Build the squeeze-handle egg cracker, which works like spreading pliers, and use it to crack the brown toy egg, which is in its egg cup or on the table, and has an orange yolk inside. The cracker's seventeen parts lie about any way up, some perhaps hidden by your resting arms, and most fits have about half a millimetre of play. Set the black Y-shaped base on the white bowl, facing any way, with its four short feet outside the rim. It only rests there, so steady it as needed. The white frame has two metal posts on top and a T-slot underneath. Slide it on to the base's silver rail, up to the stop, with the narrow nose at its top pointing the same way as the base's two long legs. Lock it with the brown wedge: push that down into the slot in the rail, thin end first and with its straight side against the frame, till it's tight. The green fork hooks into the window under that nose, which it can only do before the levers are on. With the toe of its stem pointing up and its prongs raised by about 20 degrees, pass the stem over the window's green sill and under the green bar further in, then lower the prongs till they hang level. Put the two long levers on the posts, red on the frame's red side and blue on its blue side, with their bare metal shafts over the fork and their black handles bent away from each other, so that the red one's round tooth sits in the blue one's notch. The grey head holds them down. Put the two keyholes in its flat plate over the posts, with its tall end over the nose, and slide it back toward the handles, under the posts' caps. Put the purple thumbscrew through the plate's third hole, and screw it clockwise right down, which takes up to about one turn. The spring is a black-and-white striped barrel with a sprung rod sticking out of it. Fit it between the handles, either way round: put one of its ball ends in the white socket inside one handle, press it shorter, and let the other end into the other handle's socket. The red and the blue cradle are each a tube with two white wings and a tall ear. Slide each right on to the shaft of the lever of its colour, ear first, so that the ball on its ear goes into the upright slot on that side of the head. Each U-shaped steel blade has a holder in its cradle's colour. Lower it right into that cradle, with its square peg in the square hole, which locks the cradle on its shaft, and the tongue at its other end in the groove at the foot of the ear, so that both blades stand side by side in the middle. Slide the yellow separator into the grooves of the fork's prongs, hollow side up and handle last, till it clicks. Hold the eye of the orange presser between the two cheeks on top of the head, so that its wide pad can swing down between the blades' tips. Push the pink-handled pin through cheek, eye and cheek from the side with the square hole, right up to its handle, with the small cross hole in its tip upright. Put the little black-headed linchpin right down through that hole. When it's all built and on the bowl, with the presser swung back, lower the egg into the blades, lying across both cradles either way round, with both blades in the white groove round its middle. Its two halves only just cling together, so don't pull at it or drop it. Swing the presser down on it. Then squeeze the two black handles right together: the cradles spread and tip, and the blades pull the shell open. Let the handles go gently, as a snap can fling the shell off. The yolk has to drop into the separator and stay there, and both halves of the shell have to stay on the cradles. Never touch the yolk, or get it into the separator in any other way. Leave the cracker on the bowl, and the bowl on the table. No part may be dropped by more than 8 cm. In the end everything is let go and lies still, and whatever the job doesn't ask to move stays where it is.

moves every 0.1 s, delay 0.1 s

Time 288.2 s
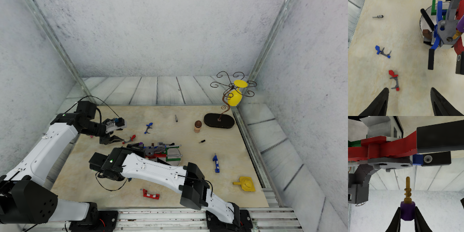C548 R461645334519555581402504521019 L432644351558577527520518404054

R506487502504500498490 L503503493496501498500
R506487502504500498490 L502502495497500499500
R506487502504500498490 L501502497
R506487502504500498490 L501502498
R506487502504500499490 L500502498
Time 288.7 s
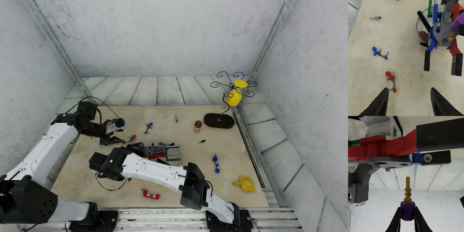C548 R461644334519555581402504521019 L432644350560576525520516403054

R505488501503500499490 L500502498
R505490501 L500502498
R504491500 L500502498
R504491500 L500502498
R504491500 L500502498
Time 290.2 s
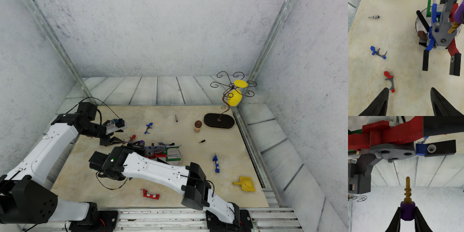C548 R462641335520552583402504521019 L432644349560576524520514403054

R499507500
R498511500500499499490
R498514499
R497510499
R496506499
R495505499501499502490
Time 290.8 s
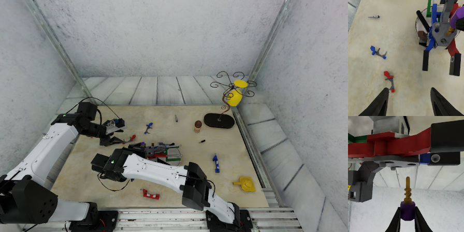C548 R463645335521552583402507521019 L432644349560576524520514403054

R496508499
R495510499
R496508499
R496504499
R497503499
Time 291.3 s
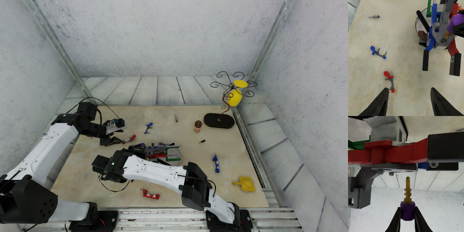C548 R463647335521552583402507520019 L432645349560576524520514403054

R497502499
R498502498
R498501498
R498501498
R498501499
R498501499
R498501499
R498501499
R498501499
R498501499
R498501499
R499501499
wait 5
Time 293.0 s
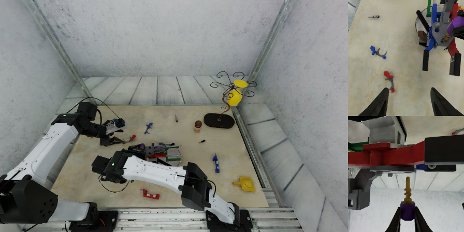C548 R462648334520552583402507520019 L432645349560576524520514403054

hold
hold
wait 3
R501499501
R503497502
R503497502
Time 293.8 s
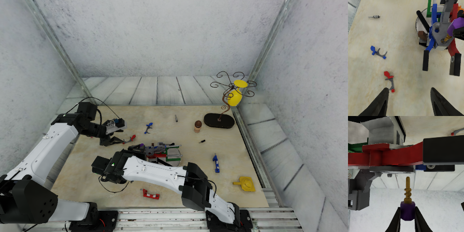C548 R462648334520552583402506520019 L432644349560576524520514403054

R502497502
R501499502
R501500502
R501500502
R501500502
R501500502
R501500502
R501500502
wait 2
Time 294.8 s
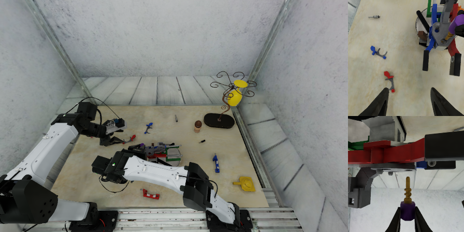C548 R462647334519552583402505519019 L432644349560576524520514403054

R500503501
R500506501500500501490
R500506501
R500504501
hold
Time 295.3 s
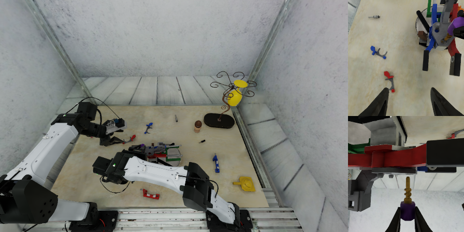C548 R462648334519552583402506519019 L432644349560576524520514403054

hold
hold
hold
hold
hold
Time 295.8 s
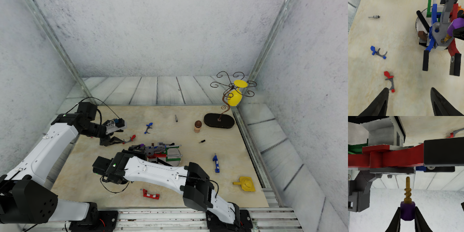C548 R462648334519552583402505519019 L432644349560576524520514403054

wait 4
R500502500
R500504500499501500490
R500506500
R499508500
R499511500
R499513499
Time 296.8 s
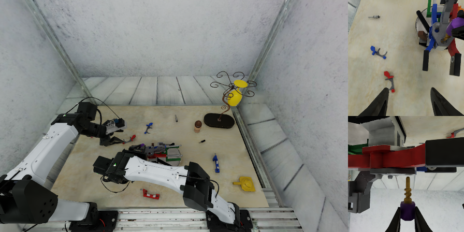C548 R462649334519552583402505519019 L432644349560576524520514403054

R499511499
R498507500
R498505500
R498505500
R499505499
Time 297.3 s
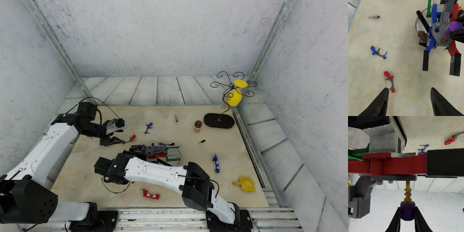C548 R463650334519552583402506519019 L432644349560576524520514403054

R499505499
R499505499
R499504499
R499504499
R499504499
R499504499
R499504499
R499504499
R499504499
R499504499
R499504499
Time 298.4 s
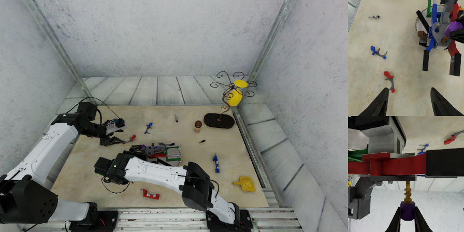C548 R463651334519552583402504520019 L432644349560576524520514403054

R499504500
R499504500
R499504500
R499504500
R499504500
R499504499
R499504499
R499504500
R499504500
R499505500
R499507500498499499490
R499506500
R499506500
R499504500
R500503501
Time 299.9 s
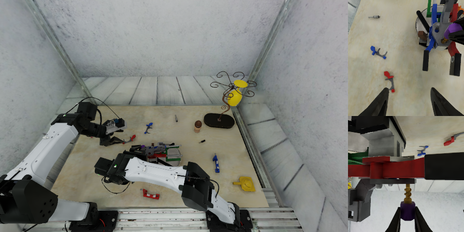C548 R462651334519553583402504520019 L432644349560576524520514403054

R500503501
R500503501
R500502501
R500502501
R500502501
hold
R500502501
R500502501
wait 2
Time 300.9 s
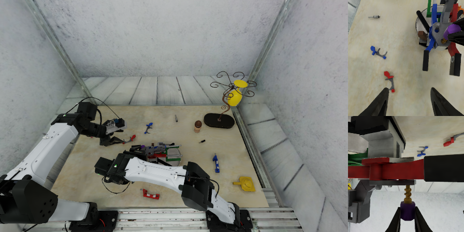C548 R462652334519553583402504520019 L432644349560576524520514403054

hold
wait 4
R500501500500501501490
R500504500
R500507500
R500507500
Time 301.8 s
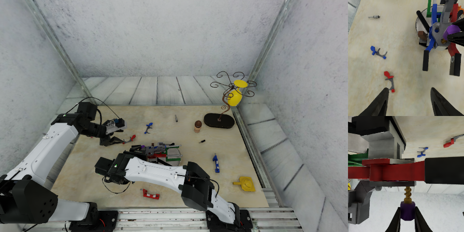C548 R462653334519553582402505519019 L432644349560576524520514403054

R500508500
R500509500
R500507500
R500503500
R499501499
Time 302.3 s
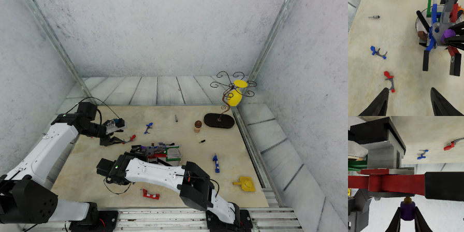C548 R462655335519553582402505519019 L432644349560576524520514403054

hold
R500501499500500501514
R500501499500500501511
R500501499500500501509
hold
R500497499
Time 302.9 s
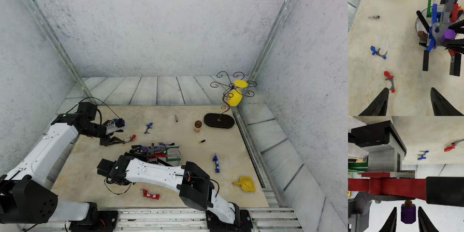C548 R462656334519553582402506519030 L432644349560576524520514403054

R500497499
R500497499
R500497499
R500497499
R500497499
R500496499
R500496499
R500496499
R500496499
R500496499
R500496499
R500496499
R500496499
R500497500
hold
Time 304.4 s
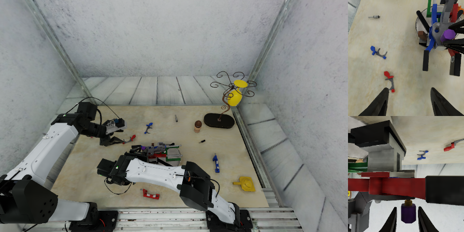C548 R462656334519553582402505519030 L432644349560576524520514403054

hold
hold
R497492487 L505502499488489499481
R495485474 L511504498477478498481
R500483463498502504500 L515505496468468498490
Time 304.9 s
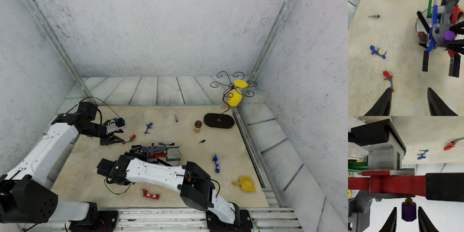C548 R462654334519554582402503520030 L433644349560577523524510403041

R507491455495503505500 L514508495464462500500
R528510455487510514500 L511509493462457502500
R545517458480517525500 L509509493462454504500
R555520464477523534500 L509510492463451506500
R549521468476527541500 L508509491465450507500
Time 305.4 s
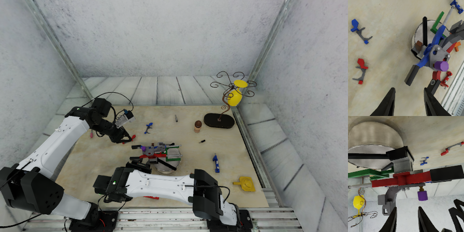C548 R470653317515565574404490528030 L441646346554583513561472425036

R539528474476530543500 L508509491467449509500
R531534479475532543500 L507509491469448510500
R524535482475533542500 L506508491471446512500
R519532484475533543500 L505509491473445514500
R513526487476533544500 L505507491476444515500
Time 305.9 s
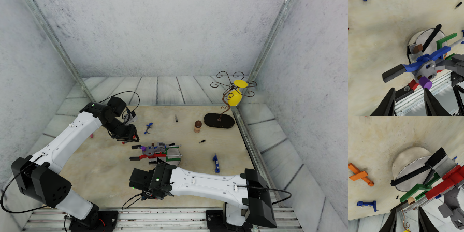C548 R491661308501587550435463566030 L449647341541591506590460483036

R509523489477532544500 L504507491478444516500
R504518492478532544500 L503507490481443517500
R501515495478531544500 L502506489483442518500
R498509499479530545500 L502506489486441519500
R497505501480530546500 L501505489489441520500
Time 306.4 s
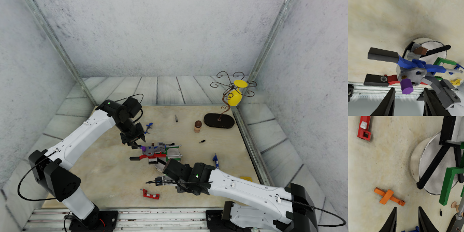C548 R503668306474591533490464593030 L458647337525597502585477548036

R495500504482528547500 L500505489492440520500
R494496508484527548500 L499504489495440520500
R489494516488520540500 L493504492497455517500
R484492523492513532500 L488503496499470513500
R479490519496505522500 L484503499499483510500
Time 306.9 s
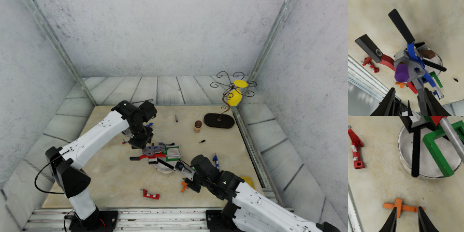C548 R510670309445576535541488590030 L466647332509600502544494589036

R480491512498500514500 L485503500500490509500
R484493505499498509500 L487503500500494508500
R487494503500498507500 L488503500500496508500
R489495503501498505500 L488503500500498507500
R490496503501498505500 L488503500500498507500
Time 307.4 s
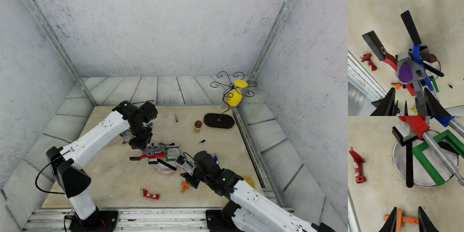C548 R507669313438570535546496589030 L465647332506600503535495593036

R492497503501499504500 L488503500500498507500
R492497503501499504500 L488503500500498507500
R492497503500499504500 L488503500500499507500
R492497503501499504500 L488503500500499507500
R492497503501499504500 L488503500500499507500
R492497503501499504500 L488503500500499507500
R492497503501499503500 L488503500500499507500
R492497503501499503500 L490503500500499506500
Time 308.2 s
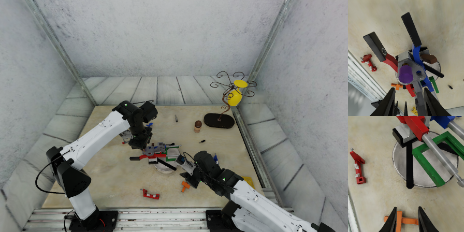C548 R507669313437569535546497589030 L465647332505600503535496593036

R493498503500499503500 L493503500500499505500
R494498502 L496502500500499503500
R494499502 L497502500
R495499502 L498501500
R495499502
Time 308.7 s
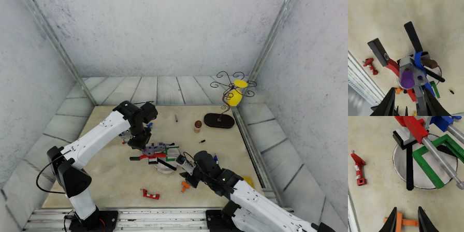C548 R506669313436569535546497589030 L463648332501600503535497594036

R495499502
R495499502
R495499502
R495499502
R496499502
R497499502
R498499501
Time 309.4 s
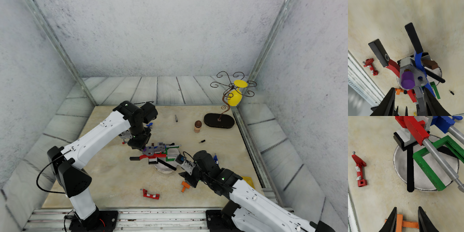C548 R506669313435568535545498589030 L463648332500600503535497594036

hold
hold
hold
R495506508
R491512514
R489513516
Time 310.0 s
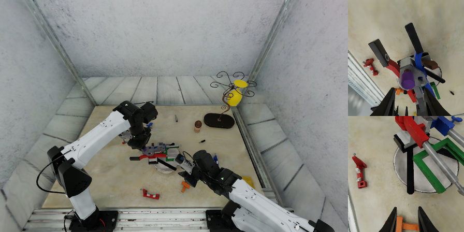C548 R504669314435567534545498589030 L463648332500600503535497594036

R488511513
R489506511
R489503509503499502500
R492505508
R494504505
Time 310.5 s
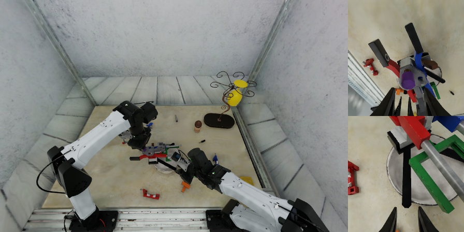C548 R501675319435569533545499589030 L463648332500600503535497594036

R494504503
R493505503
R493507503
R495507503
R497504502
